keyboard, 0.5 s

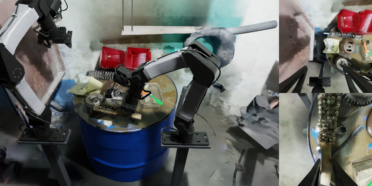R -64 720 720, -30 95 7, 16 -3 99, 31. L -361 471 899, 1 89 46, 100 0 -2, 92. Camera 790, 0 64 77, 100 0 0

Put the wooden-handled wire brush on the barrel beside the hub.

R> d1 f25 k2 l4 x11
